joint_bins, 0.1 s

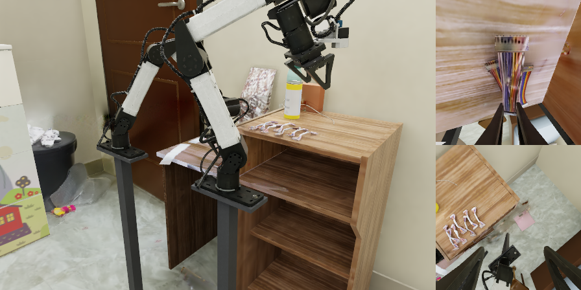R joints -57 66 93 -90 -8 -15, 135 -416 394, 37 -31 -88, -64 -77 0, 94. L joints -35 119 69 -34 13 -34, 287 4 42, -5 -24 -97, -3 -97 25, 20. Camera -644 -741 523, 73 59 -35, 63 -77 0

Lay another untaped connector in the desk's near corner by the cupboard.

128 128 128 128 128 128 255 122 128 127 133 130 121 43
